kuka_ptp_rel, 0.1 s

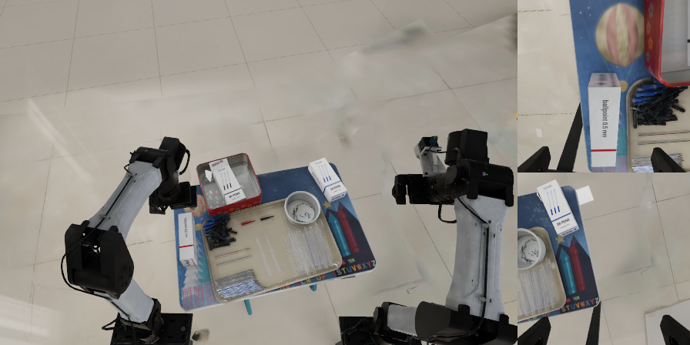R joints -13 77 97 -85 -6 -12, 272 -355 299, 43 1 -90, 1 -100 -1, 95. L joints -10 95 82 -75 0 -20, 299 257 144, 3 -1 -100, 18 -98 1, 82. Camera -124 13 966, 56 1 -83, 2 -100 0

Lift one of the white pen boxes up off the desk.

L: PTP_REL {A1 -0.12, A2 0.11, A3 -0.47, A4 0.48, A5 0.01, A6 -0.21}
L: GRIP(81.2)
